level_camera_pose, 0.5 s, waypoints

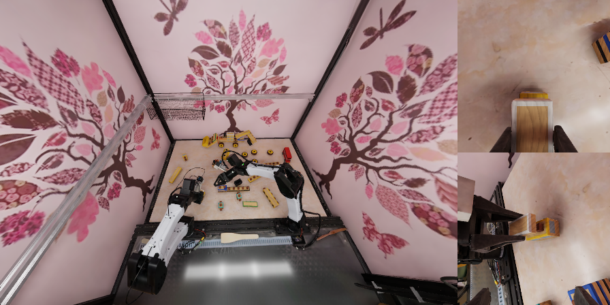R -68 757 378, -80 50 -33, 24 78 58, 68. L -184 800 321, 17 87 47, 94 0 -33, 31. Camera 871, 0 77 64, 100 0 0
R483689344420550467524578558068 L454700330517587547594500467031

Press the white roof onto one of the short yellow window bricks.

R483689344420550466524578558067 L454702331516586548594500467000
